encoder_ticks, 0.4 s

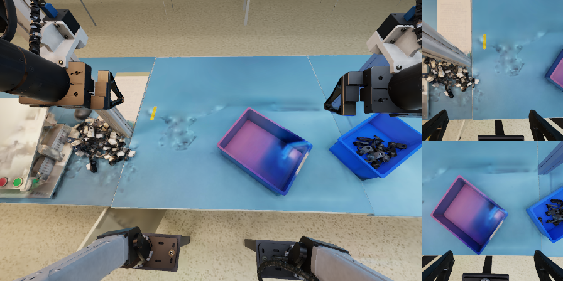R joints -12 78 98 -84 -7 -11, 277 -249 311, 44 3 -90, 2 -100 -3, 92. L joints 12 76 98 -83 6 11, 276 251 320, 48 0 -88, -1 -100 -1, 93. Camera 55 3 566, 48 5 -88, 5 -100 -3
1908,2937,3163,1087,1966,1919,92,2185,2917,3162,1101,2113,2173,93

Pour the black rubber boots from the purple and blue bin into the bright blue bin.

1906,2932,3159,1091,1969,1918,93,2185,2917,3162,1101,2113,2173,93
